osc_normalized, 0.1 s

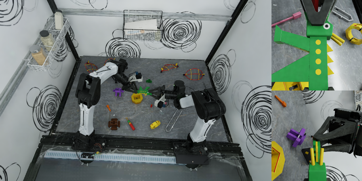R 306 -56 146, 15 98 -13, 29 8 95, 18. L 319 35 141, -29 -71 -64, -95 14 27, 20. Camera -197 24 930, 55 1 -84, 4 -100 1

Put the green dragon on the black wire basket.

[0.000, 0.000, 0.000, 0.000, 0.000, 0.000, 1.00, 0.000, 0.000, 0.000, 0.000, 0.000, 0.000, 0.25]
